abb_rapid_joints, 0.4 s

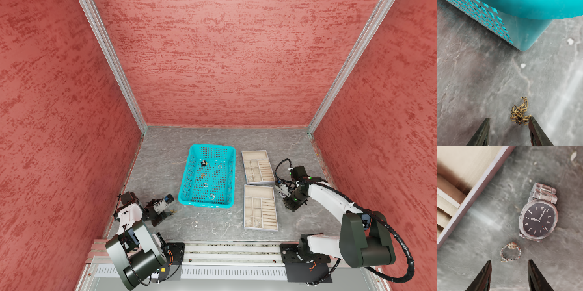R joints 5 75 39 -49 -1 -33, 202 -287 34, 7 1 -100, 61 -79 3, 42. L joints 37 64 22 -45 40 94, 172 303 30, 42 -49 -77, -82 -57 -9, 44. Camera -122 62 880, 63 0 -77, 1 -100 0
T_ROB_R: MoveAbsJ [5.2,75.4,38.8,-49.4,-0.8,-32.6], vmax, fine, tool0;
T_ROB_R: g_MoveTo 41.8;
T_ROB_L: MoveAbsJ [37.1,63.8,21.6,-45.4,40.2,94.5], vmax, fine, tool0;
T_ROB_L: g_MoveTo 43.9;

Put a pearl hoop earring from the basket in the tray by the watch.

T_ROB_R: MoveAbsJ [5.1,77.5,38.5,-47.6,-0.3,-31.2], vmax, fine, tool0;
T_ROB_R: g_MoveTo 42.0;
T_ROB_L: MoveAbsJ [37.5,65.8,20.0,-41.9,43.1,95.1], vmax, fine, tool0;
T_ROB_L: g_MoveTo 43.6;
